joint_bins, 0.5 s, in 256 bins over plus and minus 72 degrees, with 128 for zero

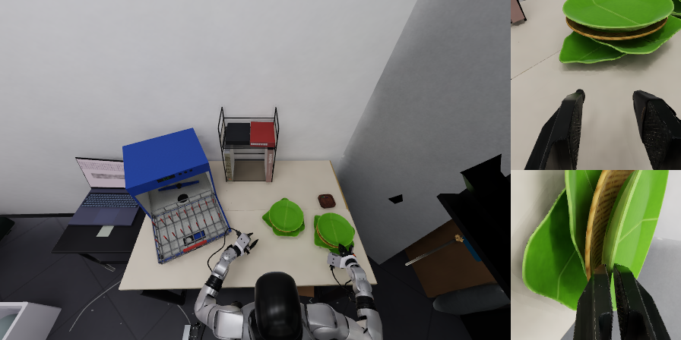R joints 14 -62 -14 1 -25 -11 21, 288 -363 83, 85 -2 -53, 53 -3 85, 5. L joints -24 38 -22 -6 -30 20 -23, 348 52 81, 64 -72 -29, -76 -65 -6, 36. Camera -46 71 1051, 65 -3 -76, -4 -100 1

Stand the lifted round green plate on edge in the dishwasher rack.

139 126 109 115 134 132 129 0 120 138 155 103 90 161 137 84
